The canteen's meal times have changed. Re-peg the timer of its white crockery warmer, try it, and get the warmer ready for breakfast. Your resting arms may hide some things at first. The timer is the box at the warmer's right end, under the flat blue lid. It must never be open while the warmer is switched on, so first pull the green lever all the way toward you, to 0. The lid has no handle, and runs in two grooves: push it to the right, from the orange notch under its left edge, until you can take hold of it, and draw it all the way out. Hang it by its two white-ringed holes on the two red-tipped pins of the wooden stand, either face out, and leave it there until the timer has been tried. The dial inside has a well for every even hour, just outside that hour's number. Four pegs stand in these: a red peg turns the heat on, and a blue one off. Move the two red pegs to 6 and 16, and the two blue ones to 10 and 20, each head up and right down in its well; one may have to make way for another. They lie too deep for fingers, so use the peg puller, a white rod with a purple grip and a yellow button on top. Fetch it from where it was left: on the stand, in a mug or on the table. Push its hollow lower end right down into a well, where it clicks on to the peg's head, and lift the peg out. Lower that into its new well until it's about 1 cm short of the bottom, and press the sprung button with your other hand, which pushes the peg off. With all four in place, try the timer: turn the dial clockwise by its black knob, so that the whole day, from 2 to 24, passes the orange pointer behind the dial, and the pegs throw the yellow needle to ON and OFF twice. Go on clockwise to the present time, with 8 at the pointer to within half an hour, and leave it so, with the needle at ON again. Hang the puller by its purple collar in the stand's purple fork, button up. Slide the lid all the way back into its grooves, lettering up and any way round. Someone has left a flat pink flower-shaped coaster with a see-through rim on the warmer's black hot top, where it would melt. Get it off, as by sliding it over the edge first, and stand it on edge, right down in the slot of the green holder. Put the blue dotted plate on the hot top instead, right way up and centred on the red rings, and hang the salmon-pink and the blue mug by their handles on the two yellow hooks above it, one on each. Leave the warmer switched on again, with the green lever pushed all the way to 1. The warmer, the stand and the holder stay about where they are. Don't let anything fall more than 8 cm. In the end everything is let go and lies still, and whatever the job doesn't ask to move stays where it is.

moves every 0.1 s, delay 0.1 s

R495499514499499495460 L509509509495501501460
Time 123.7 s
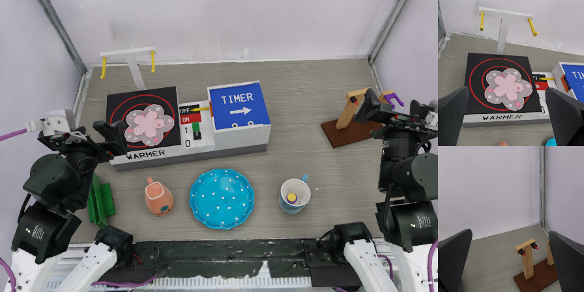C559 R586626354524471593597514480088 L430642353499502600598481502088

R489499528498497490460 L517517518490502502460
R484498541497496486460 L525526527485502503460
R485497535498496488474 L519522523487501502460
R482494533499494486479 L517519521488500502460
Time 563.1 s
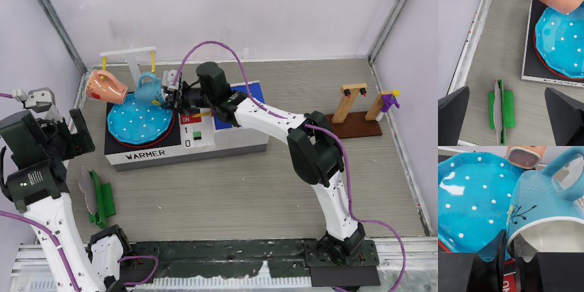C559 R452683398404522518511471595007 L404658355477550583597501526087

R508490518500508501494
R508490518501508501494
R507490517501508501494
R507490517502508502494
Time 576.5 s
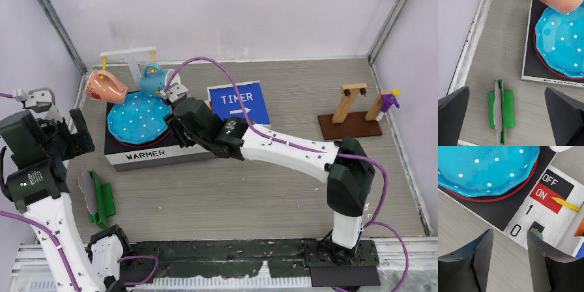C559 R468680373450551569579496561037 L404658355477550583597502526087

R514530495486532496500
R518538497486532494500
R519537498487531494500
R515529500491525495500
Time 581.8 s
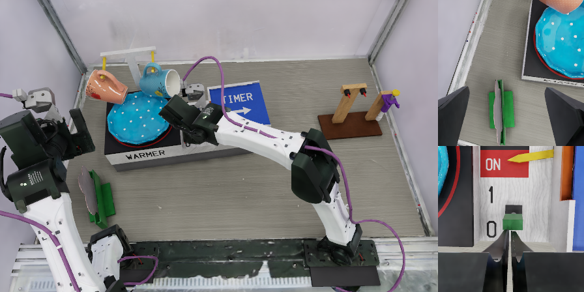C559 R477696382487570570599503515000 L404658355477550583597502526087

R498517518
R499517518
R499517517
R499518513
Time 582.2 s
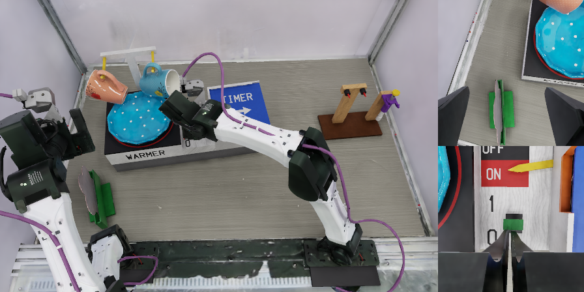C559 R476696385487570570599503514000 L404658355477550583597502526087

R500518510
R500518507
R501518506
R500518506
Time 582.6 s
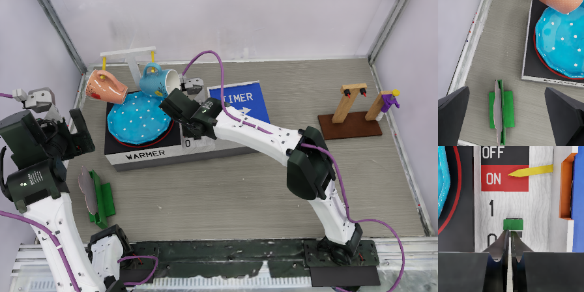C559 R476696386488570570599503514000 L404658355477550583597502526087

R501518506
R500517506
R500511505
R500505505
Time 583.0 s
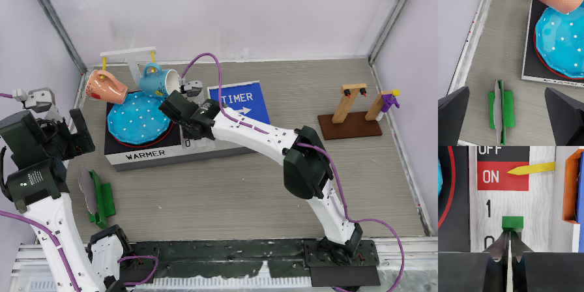C559 R476701386489572569599500515000 L404658355477550583597502526087

R500500504
R500500504
R500499504
R500500504
R500500504
R500500504
R500500503
R500500503
R500500503
R500500503
R502495491501501501530
R503491479501501501530
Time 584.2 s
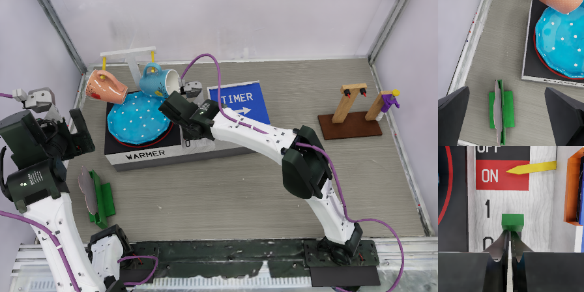C559 R476701386489572569599501515004 L404658355477550583597502526087

R509486467501501501526
R520481456
R518475453
R515464447
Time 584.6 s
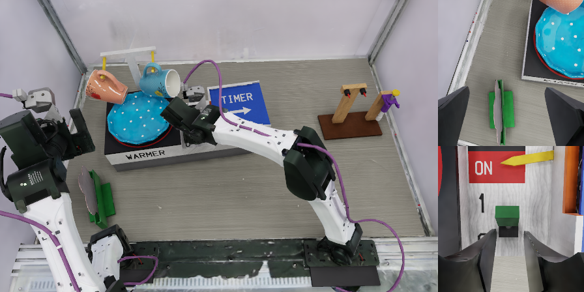C559 R479702383491571570599500512030 L404658355477550583597502526087

R515462441
R520469439
R520478449497499497500
R521483455497499496500
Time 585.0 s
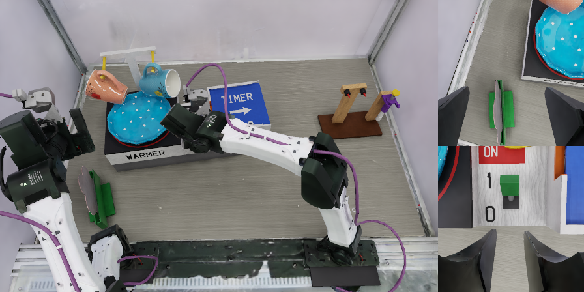C559 R479693373487568572599505513030 L404658355477550583597502526087

R521487458497499495500
R522489457496499494500
R520486458497498495500
R520485461497498496500
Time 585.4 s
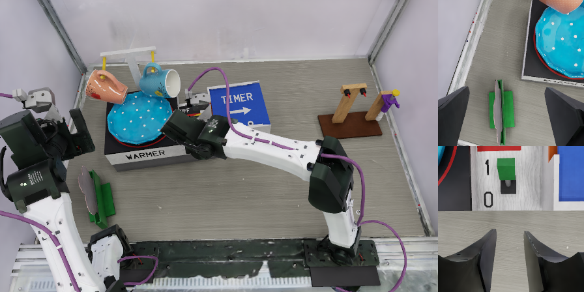C559 R480691369488568572599504513030 L404658355477550583597502526087

R521486464497499496500
R521487466497499496500
R520488466497498495500
R519489465497498495500
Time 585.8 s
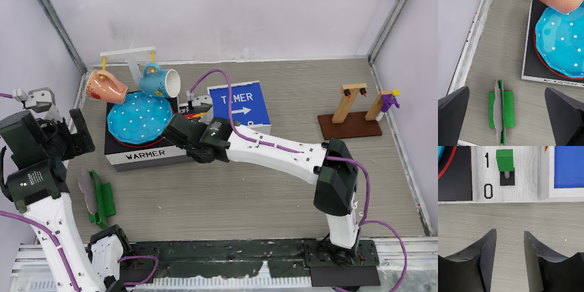C559 R482689366488568572599504512030 L404658355477550583597502526087

R519490467497498495500
R518491469497498495500
R518492472497498495500
R518492474497498495500
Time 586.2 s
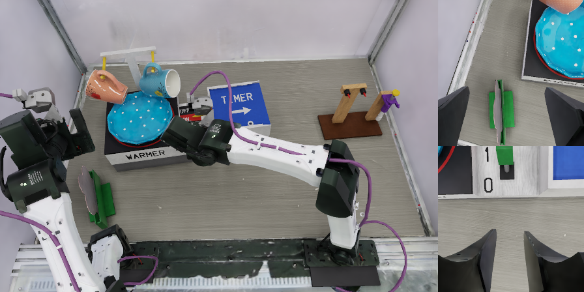C559 R482689364489569572599504512030 L404658355477550583597502526087

R517492475498498496500
R516492475498497496500
R515492477498498496500
R513494485498499496500
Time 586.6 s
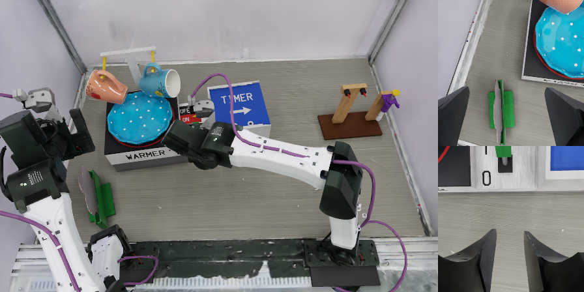C559 R483686359487569571599504514030 L404658355477550583597502526087

R512501493498500496500
R509506498498500495500
R505506500499500497500
R503504501
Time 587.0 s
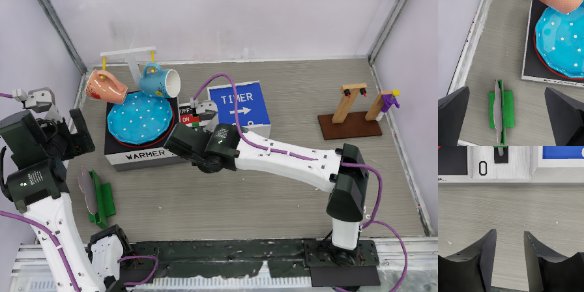C559 R486686357489570571599502514030 L404658355477550583597502526087

R501503501
R500502501
hold
hold
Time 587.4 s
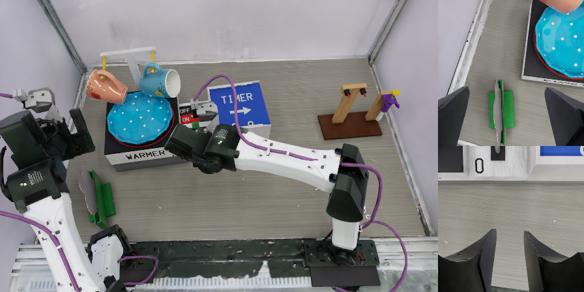C559 R486687357490570570599500514030 L404658355477550583597502526087

R498500501
R498499501
R498499501
R498499501
R498499501
R498499501
R513499502502500500532
R528499504504500501532
R539498504505500500523
R544491508507501502500
